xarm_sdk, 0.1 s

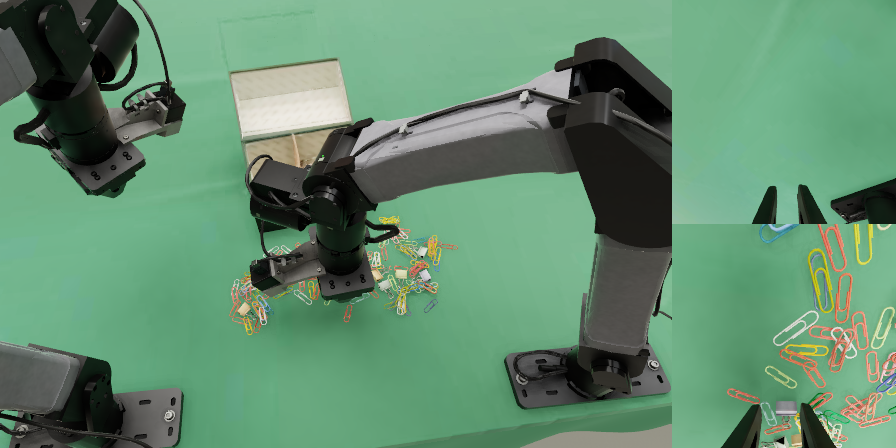R 147 -4 28, 0 -1 -100, 99 11 0, 30. L 243 274 174, 18 17 -97, -72 -65 -25, 17. Camera -151 33 622, 56 -6 -82, -10 -99 0
right.set_servo_cartesian([147.1, -4.2, 27.8, 180.0, 0.4, 96.6])
right.set_gripper_position(273)
left.set_servo_cartesian([242.9, 273.6, 173.8, -165.6, 0.5, -48.0])
left.set_gripper_position(157)

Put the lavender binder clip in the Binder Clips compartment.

right.set_servo_cartesian([152.0, -8.6, 17.4, 180.2, 0.4, 96.8])
right.set_gripper_position(278)
left.set_gripper_position(148)
